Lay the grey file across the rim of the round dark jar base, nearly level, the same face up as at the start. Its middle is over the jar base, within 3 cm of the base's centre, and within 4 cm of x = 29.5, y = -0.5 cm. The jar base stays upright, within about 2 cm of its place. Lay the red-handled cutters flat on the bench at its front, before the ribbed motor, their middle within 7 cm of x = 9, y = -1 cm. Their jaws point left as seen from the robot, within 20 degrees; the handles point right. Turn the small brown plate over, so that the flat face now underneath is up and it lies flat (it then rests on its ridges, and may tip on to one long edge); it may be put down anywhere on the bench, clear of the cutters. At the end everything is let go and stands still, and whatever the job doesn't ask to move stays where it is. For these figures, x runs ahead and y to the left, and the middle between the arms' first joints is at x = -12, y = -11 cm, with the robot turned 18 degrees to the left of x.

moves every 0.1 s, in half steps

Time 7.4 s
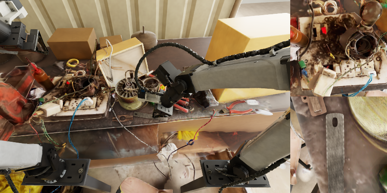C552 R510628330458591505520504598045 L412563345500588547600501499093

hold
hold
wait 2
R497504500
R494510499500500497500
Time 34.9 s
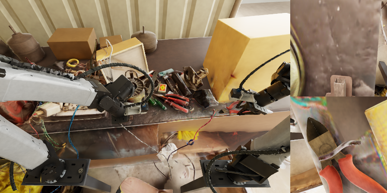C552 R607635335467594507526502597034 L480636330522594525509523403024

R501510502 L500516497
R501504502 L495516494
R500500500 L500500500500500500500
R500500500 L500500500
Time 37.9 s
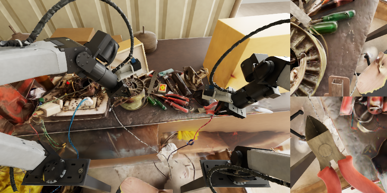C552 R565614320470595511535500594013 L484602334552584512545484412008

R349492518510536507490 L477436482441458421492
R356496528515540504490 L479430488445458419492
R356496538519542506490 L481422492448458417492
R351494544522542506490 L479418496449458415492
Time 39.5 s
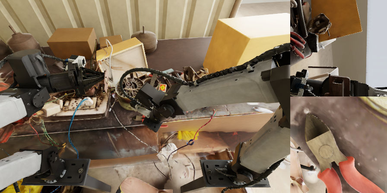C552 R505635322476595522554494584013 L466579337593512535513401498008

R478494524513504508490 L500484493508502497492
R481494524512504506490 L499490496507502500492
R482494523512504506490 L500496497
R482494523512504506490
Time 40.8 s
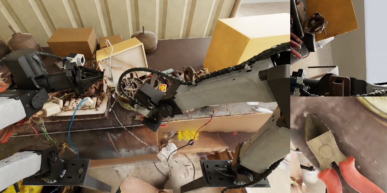C552 R504635322477595522554494584013 L466577336594510534512401494008

R484490525510504503490
R485490524511504504490
R485490524511504504490
R486490525511504504490
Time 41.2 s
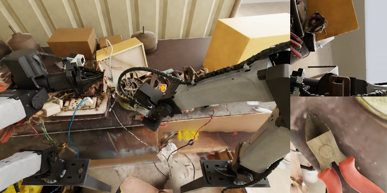C552 R504635323477595522554494584013 L466578336594510534513401494008

R487492522511502504490
R488492521508502504490
R490492517508502504490
R491492514506502505490
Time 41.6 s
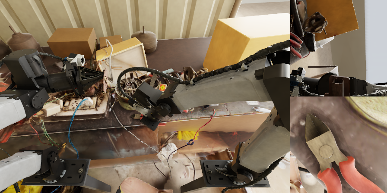C552 R503635324477594524555492583013 L466578336594510534513401494008

R493492510505500504490
R493492508
R494494505
R494494505
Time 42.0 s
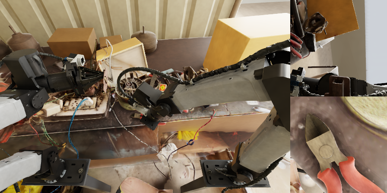C552 R503635325477594525555491583013 L466578336594510534513401495008

R495494504
R497494502
R497494500
R499496498
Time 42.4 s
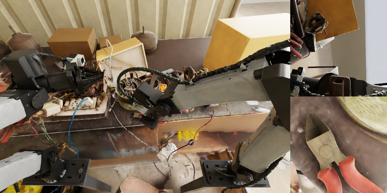C552 R502635325476594526555491583013 L466578336594510534513401495008

R499496498
R499496498
R499496498
R499496498
R499496498
R499496498
R499496498
hold
R499496498500500500518
R499496498500500500518
R500496500500500500516
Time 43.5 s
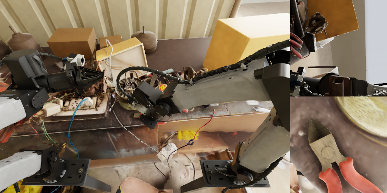C552 R502634326475593527555491583029 L466578336594510534513401495008

R506500498
R506504495
R506506495
R506506495
R508506497
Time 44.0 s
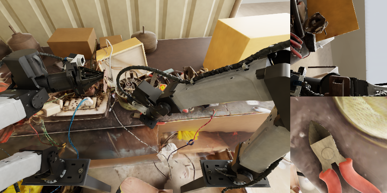C552 R502634326475593527555491583030 L466578336594510534513401495008

R510478493
R512452489
R516422491489506516500
R516406498482514533500
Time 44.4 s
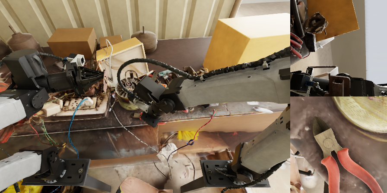C552 R504626325473593526556493583030 L466578336594510534513401495008

R521414502469522553500
R522432503459526563500
R520450493451526569500
R508454487451524574500
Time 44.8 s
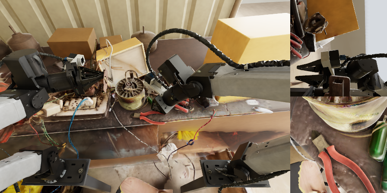C552 R511614329451585520567523571030 L466578336594510534513401495008

R497444490451522581500
R494432495455522586500
R493424500456522588500 L535506507500506503492
R493420500456522588500 L570512510499514506492
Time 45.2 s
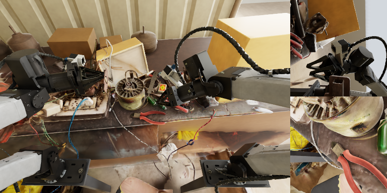C552 R515606330425564515562560550030 L468579337594511532513401496008

R494416502457522589500 L612516519502522509492
R498412504460522590500 L632512526507524510492
R502408506460522590500 L640506533513524510492
R504400512463522590500 L641506535516524511492
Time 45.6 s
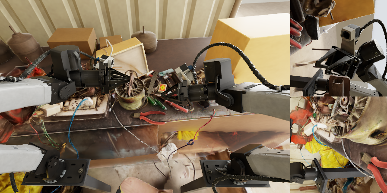C552 R517599331408535521539589523030 L490585339597519514519402499008

R505398514467520587500 L627504533516520508492
R508396514471520582500 L614506530518520507492
R504412509484510559500 L570502520515512504492
R501434504494504539500 L536496511513506500492
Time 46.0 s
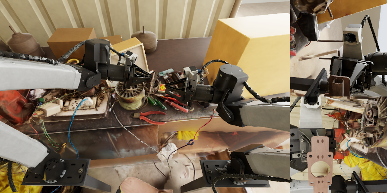C552 R519589333405507529509599505030 L507587343597523504523403494008

R498454501502498523500 L510492503510500500492
R499476496502498513500 L506492501509500498492
R499492496500498507500 L503492500507500500492
R499498496 L504490499507502500492
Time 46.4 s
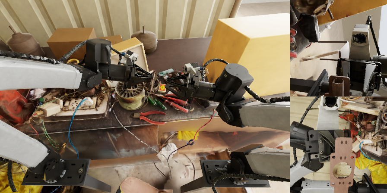C552 R519585334404500529502600506030 L507587343597523505523403492008

L504490499506502498492
L504490499
L503494498
L503494498
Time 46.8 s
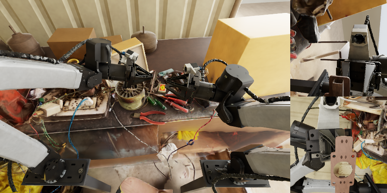C552 R519585333404499529501600506030 L507587343597523505523403491008

L502494499
R500504500 L500494500
R500504500 L500496500
hold
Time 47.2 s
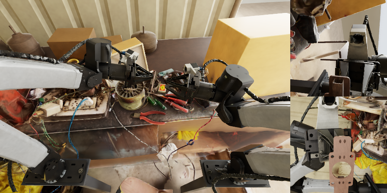C552 R519585333404499529501600506030 L507586343597522505523403490008

hold
hold
hold
R482504506500496500540
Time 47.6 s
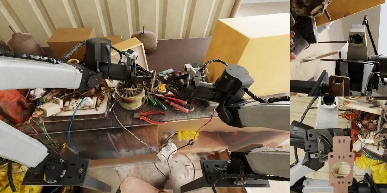C552 R519585333404499529501600506039 L507586343597522505522403490008

R467506510501494502540
R458504514502494503522
R467484512509496506500
R473470518512500509500
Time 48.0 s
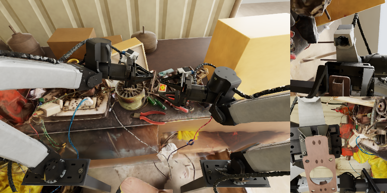C552 R514590333403502524502600502070 L507586343597522505522403490008

R476468518512502509500
R475474516509500508500
R476476515508500507500
R478476517506500508500
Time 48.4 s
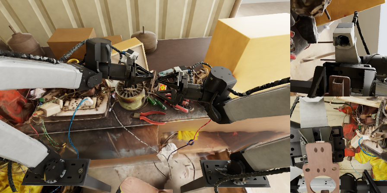C552 R511589334403500522500600504070 L507586343597522505522403490008

R476476515506500508500
R476478515506500508500
R482478513505502506500
R490478513506502505500
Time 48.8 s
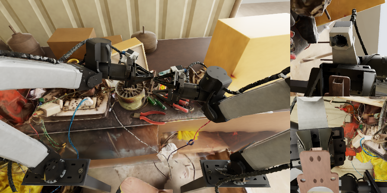C552 R508590335402498521499600504070 L507586343597522505522403490008

R493476510506504505500
R493478510505502504500
R493480510504502505500
R494480509504502505500
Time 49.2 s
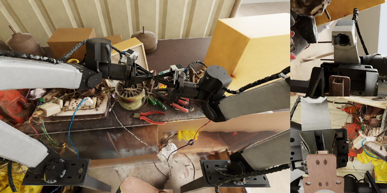C552 R508588336402497521498600506070 L507586343597522505522403490008

R496484508
R496492505
R498496504
hold
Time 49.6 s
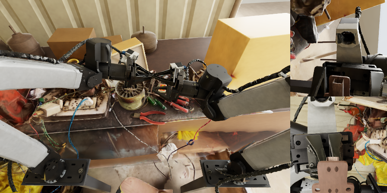C552 R507587337403496522497600507070 L507586343597522505522403490008

hold
hold
hold
R500500500500500500460
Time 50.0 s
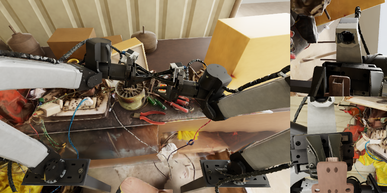C552 R507587337403496522497600506061 L507586343597522505522403490008

R500500500500500500460
R500500500500500500460
R502502499499500498468
R502502499499500498470
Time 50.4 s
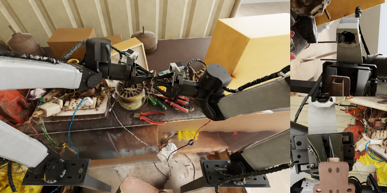C552 R507587337403495522497600507031 L507586343597522505522403490008

R502502499500500500470
R500502500500500500470
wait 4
L500500500500500500527
L500500500500500500527
L500500500500500500522
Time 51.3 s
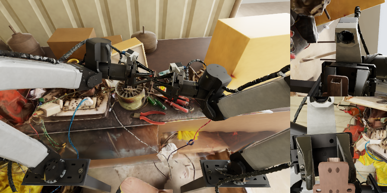C552 R507587337403496522497600506031 L507586343597522505522403490034

hold
hold
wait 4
R534502492498502497490 L472494499
R568506484495504494490 L443488497
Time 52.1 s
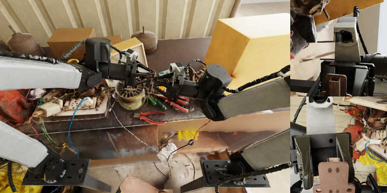C552 R509587337403496524497600506031 L506585343598521505521403489034

R610514478481518472490 L405472493501486502500
R632520469468526454490 L378466491498474504500
R639536459452532436490 L386470485494470505500
R649574459431538424490 L403476487492470506500
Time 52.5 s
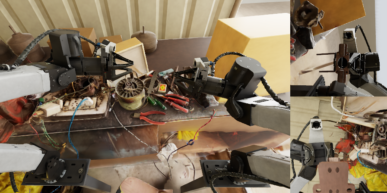C552 R526582337408507539510599505031 L488574342596518520520403486034

R670592453414546415490 L444506492488480507500
R697588440411556407490 L473530498483488508500
R717578423409562398490 L492542503483494508500
R731574405404564395490 L495540506483494508500
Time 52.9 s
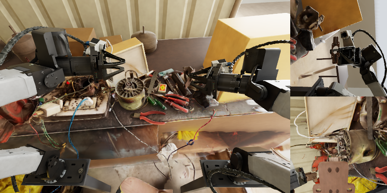C552 R544587341424539553533592479031 L484572341595518524521403488034

R740580394398566394490 L496534508486496505500
R742584387394566397490 L496532508489496506500
R730598393391566414490 L496528508491496504500
R698608407399560435490 L498520507492496503500
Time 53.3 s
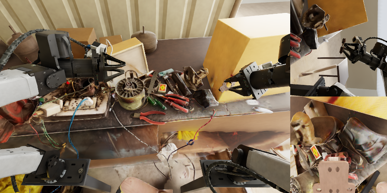C552 R580595336473582550547557432031 L484575341595521524523403493034

R655616437417554465490 L498508504
R637606470436556481490
R627594503456558488490
R619588526468558491490
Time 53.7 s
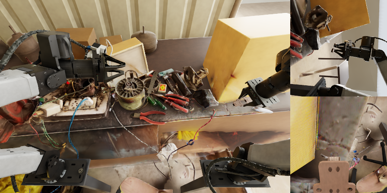C552 R601615333490597522528524407031 L483576342594522525524403494034

R586586535482544493490
R557584537491532494490
R529576528498520497490
R513576518499514498490
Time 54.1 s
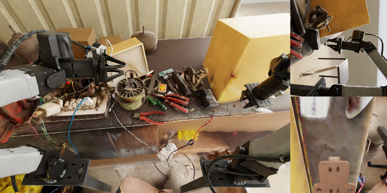C552 R610627339496598518515519403031 L483576342594522525524403495034

R502564503496510501490
R498550497496506501490
R495528494496504501490
R494516489494504502490
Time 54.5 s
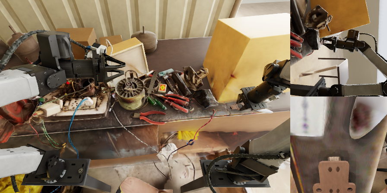C552 R612635341498598520513520403031 L483576342594522525524403495034

R491510484492502503490
R488510481491502504490
R487510480491502504490
R486510478489502506490
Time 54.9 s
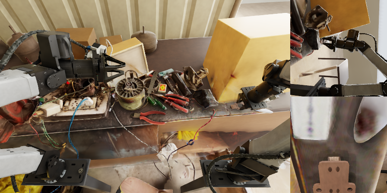C552 R612635342498598521513521403031 L483576342594522525524403495034

R486510478489502506490
R488508481491502504490
R491506484492502503490
R494502489
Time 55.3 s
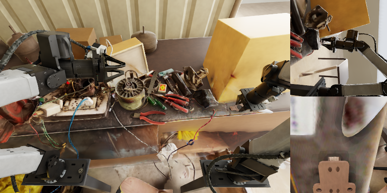C552 R611636340497598517511518402031 L483576342594522525524403495034

R498500494
hold
hold
hold
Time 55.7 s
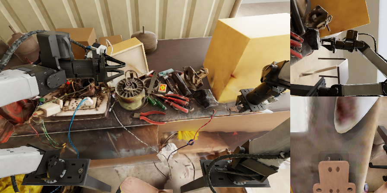C552 R611636339496599516511516402031 L483576342594522525524403495034

hold
hold
R502500503
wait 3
R501500502502500499518
R501500502502500499518
R501500502500500500516
hold
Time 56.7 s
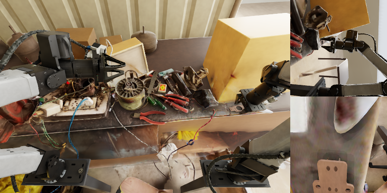C552 R611636339496599516511516402048 L483576342594522525524403494034

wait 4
R500474500
R500450500
R502412493
R505380486
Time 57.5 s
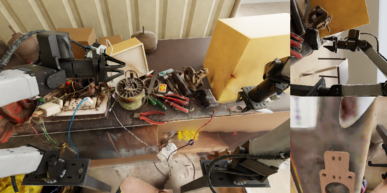C552 R611630340496599516511516402048 L483576342594522525524403494034

R503376478
R498390471
R493434468
R490466473495496504500
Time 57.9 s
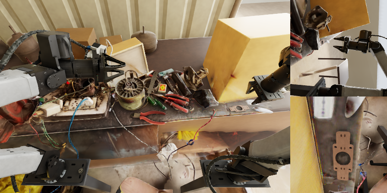C552 R612616338498598518510518402048 L483576342594522525524403494034

R490484480497496502500
R496486491
R498484494
R500484497
